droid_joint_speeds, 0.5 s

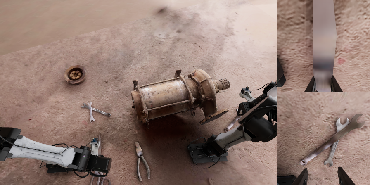R joints -53 92 67 -66 0 -51, 164 -599 96, -1 2 -100, -5 -100 -2, 52. L joints -102 73 34 -52 0 -102, -36 214 25, 0 1 -100, -2 -100 -1, 26. Camera -109 -7 864, 50 -2 -86, -6 -100 -1

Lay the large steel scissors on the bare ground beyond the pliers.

[0.00, 0.00, 0.00, 0.00, 0.00, 0.00, 0.44, 0.00, 0.00, 0.00, 0.00, 0.00, 0.00, 1.00]
